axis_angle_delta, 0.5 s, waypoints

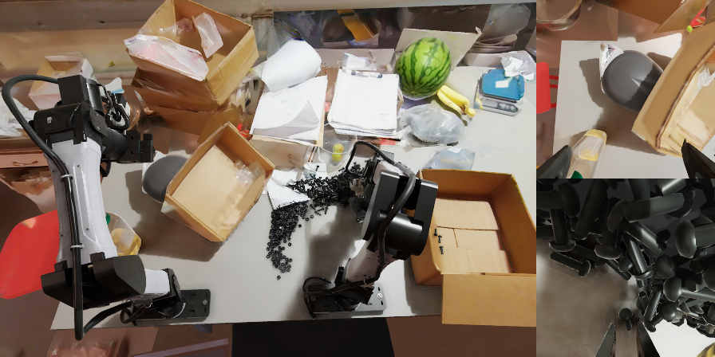R 227 -319 15, -1 0 -100, 18 -98 -1, 16. L 273 280 312, 48 2 -88, 3 -100 -1, 92. Camera -177 -34 865, 55 0 -83, -3 -100 -2

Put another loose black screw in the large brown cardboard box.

right rotation: 0.06 0.19 0.98 0.6; gripper: 0.0
left position: 0.0 0.0 0.0
